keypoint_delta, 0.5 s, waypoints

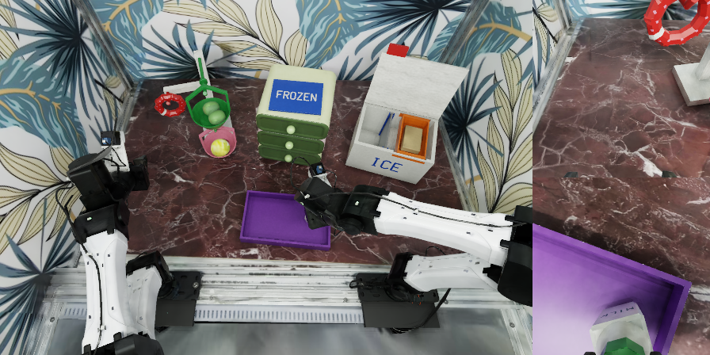R 120 732 308, -13 87 47, 97 0 25, 29. L -348 634 398, -7 48 87, 100 2 7, 45. Camera 844, -2 88 48, 100 2 0

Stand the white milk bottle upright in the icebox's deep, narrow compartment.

R530396533495502485470501495 L500500500505500500496500500
